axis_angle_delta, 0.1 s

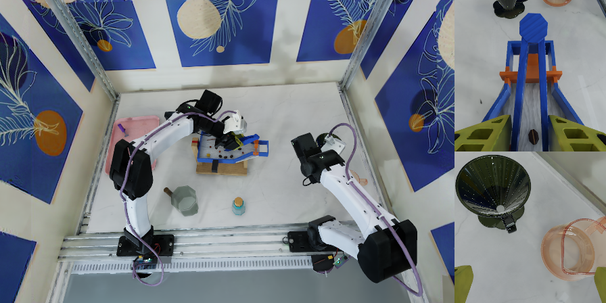R 229 -349 150, 43 -55 -71, -69 -71 13, 92. L 322 -51 177, -9 -77 -64, -99 12 0, 25. Camera -177 -33 935, 52 4 -86, -1 -100 -5

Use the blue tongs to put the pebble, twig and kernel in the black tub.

right position: -5.5 -2.7 -1.7; rotation: 0.03 -0.41 -0.91 20.8; gripper: 9.3
left position: -0.1 0.3 0.9; rotation: 0.26 -0.57 0.78 1.9; gripper: 2.4
